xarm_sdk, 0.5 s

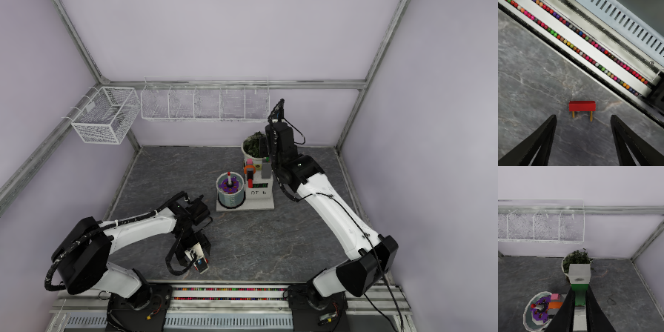R 411 -146 396, 94 3 -33, 3 -100 -1, 16. L 116 120 60, -31 -21 -93, -57 82 0, 73. Camera -132 -64 886, 64 0 -77, 0 -100 0
right.set_servo_cartesian([411.5, -146.0, 395.8, -178.1, -70.8, 0.1])
right.set_gripper_position(146)
left.set_servo_cartesian([116.2, 120.4, 59.7, 179.7, -22.0, -145.0])
left.set_gripper_position(682)

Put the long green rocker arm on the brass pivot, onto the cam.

right.set_servo_cartesian([412.8, -146.0, 377.3, -178.0, -71.0, 0.0])
right.set_gripper_position(0)
left.set_servo_cartesian([116.3, 120.4, 59.7, 179.8, -22.0, -145.0])
left.set_gripper_position(681)
